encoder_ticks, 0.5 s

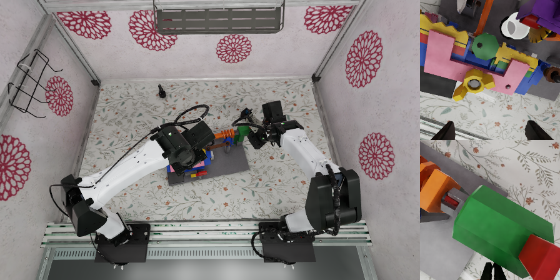R joints 11 92 62 -36 -14 -27, 353 -193 119, 36 32 -88, 67 -75 0, 0. L joints -53 98 92 -75 -7 -85, 223 43 191, 20 -4 -98, 52 -84 14, 64. Camera -42 -35 905, 44 1 -90, -1 -100 -2
2170,3090,2756,1637,1883,1736,0,1450,3164,3093,1194,1964,1085,64

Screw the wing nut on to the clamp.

2170,3090,2756,1637,1883,1736,0,1444,3152,3052,1203,1918,795,65
